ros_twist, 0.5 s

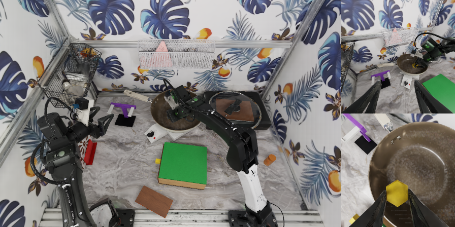R 454 41 168, 44 35 -83, 58 -82 -4, 43. L 302 304 371, 85 -49 -17, -50 -86 0, 64. Camera -122 54 902, 62 0 -78, 0 -100 1

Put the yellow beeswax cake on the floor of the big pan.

right_twist: {linear: {x: 0.074, y: -0.044, z: -0.065}, angular: {x: -0.01, y: -0.04, z: -0.10}}
right_gripper: {position: 0.000}
left_twist: {linear: {x: 0.000, y: 0.000, z: 0.000}, angular: {x: 0.00, y: 0.00, z: 0.00}}
left_gripper: {position: 0.065}
